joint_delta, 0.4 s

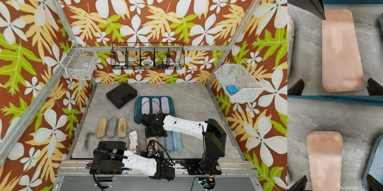R joints 61 104 80 -62 6 56, 183 -6 82, 12 1 -99, 8 -100 0, 88. L joints -96 104 58 -53 -45 -100, 89 23 49, 72 2 -69, 1 -100 -1, 91. Camera -117 63 864, 64 1 -77, 0 -100 -1

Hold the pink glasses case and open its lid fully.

R521548503549522539501 L498532486560463515501
